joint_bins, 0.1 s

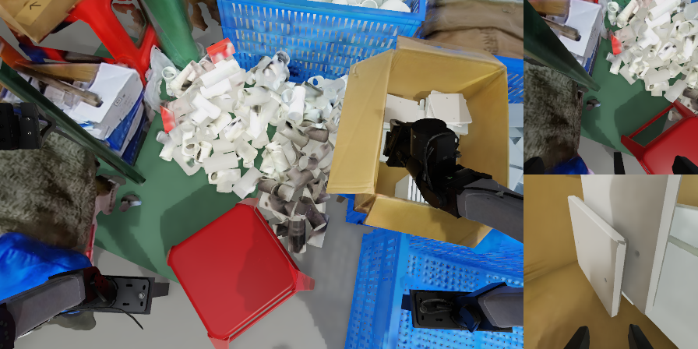R joints 25 93 43 13 16 110, 400 -255 82, 80 9 -59, -60 9 -80, 30. L joints 13 76 99 -83 7 11, 277 447 311, 50 0 -87, 2 -100 1, 92. Camera 46 27 794, 31 3 -95, 4 -100 -2

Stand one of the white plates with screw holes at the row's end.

128 128 128 128 128 128 82 128 128 128 128 128 128 255
